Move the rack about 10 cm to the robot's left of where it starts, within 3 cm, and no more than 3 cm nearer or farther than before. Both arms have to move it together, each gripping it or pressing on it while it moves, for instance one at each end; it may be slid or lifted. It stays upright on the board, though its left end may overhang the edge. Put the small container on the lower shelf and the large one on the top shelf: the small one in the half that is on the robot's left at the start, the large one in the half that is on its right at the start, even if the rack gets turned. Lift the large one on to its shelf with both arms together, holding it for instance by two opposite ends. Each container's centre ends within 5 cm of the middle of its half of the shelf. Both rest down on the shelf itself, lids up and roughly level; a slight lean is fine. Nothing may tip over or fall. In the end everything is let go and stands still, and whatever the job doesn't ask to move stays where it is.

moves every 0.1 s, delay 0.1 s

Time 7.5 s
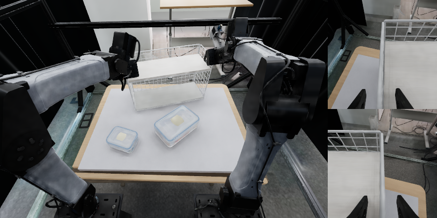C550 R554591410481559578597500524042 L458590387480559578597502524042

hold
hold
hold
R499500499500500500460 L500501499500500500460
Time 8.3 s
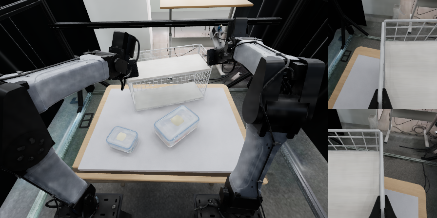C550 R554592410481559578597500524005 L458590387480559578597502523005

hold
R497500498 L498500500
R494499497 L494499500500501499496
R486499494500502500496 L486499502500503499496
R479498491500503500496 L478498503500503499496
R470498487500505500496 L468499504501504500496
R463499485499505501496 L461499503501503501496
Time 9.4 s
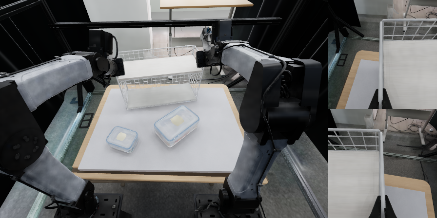C550 R542592406489559580599498515005 L444590391491560579599500512005

R474498487500503502495 L473498499
R473498486500503502495 L472498499501501502496
R478498488 L477499499
R480498489500502502495 L480499499
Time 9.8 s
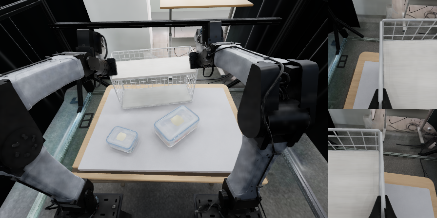C550 R536592404492560580599498512005 L438590391493560579600499509005

R483498490 L482499499501499502496
R482498490500502502495 L482499499
R482498489 L482498500501499501496
R483498490 L483498500
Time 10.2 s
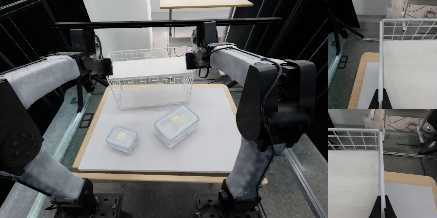C550 R533592403493560580599498510005 L435590391494560580600499508005

R484498490 L484499500501500501496
R483498490500501502495 L484498501
R485498491 L485498501
R488498492 L488498500
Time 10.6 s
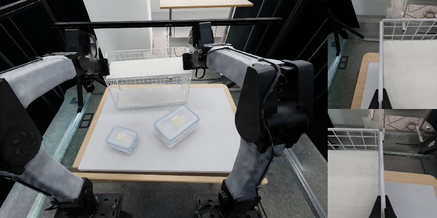C550 R530592402494560580600498509005 L432590392495560580600499507005

R491498493 L492498500
R493498493 L493498500
R493498493 L493498500
R493498494 L494498500
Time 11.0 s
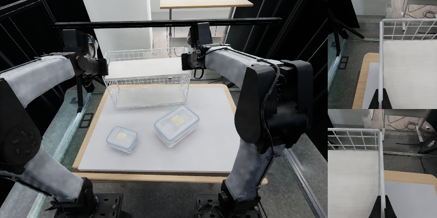C550 R530592401495560580600498508005 L431590392496560580600499506005

R494498495 L494498500
R495498497 L495499500
R496498497 L495498500
R496498498 L496498500
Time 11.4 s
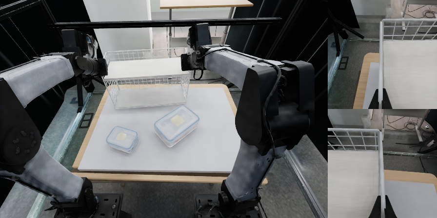C550 R529592401495559580600498507005 L431590392496560580600500506005

R496498498 L496499500
R496498498 L496499500
R496498498 L496499500
R496498498 L496499500
R496498498 L496499500
R497498498 L496499500
R497498498 L497499500
R497498498 L497499500
R497498498 L497499500
R497498499500499501539 L497499500501498501540
R497498499500499501539 L497499500501498501540
R500498500500499500527 L501499500500501500527
R511498502 L512499500499507498500
R512497503 L515499500499508497500
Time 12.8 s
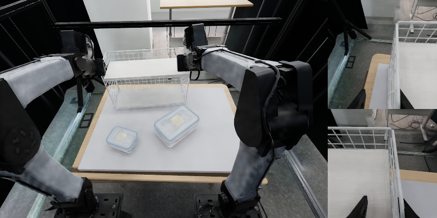C550 R525592399491560579599501510043 L426590392487559580599503514043

R511497502 L515499500499508497500
R509498502 L514499500499507497500
R506496497501501498479 L512498495499506498479
R503496491501500498479 L509496489499504499479
